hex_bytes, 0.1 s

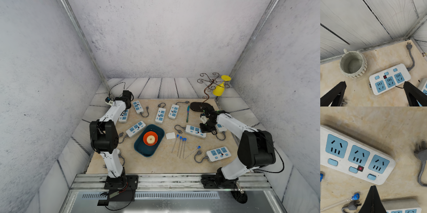R 342 726 369, 1 100 8, 100 -2 9, 0. L -357 621 502, -71 65 28, 32 -7 95, 95. Camera 801, 0 75 66, 100 0 0

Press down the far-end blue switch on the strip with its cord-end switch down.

7F27FD8507F47B8801FFF800800800800800800010
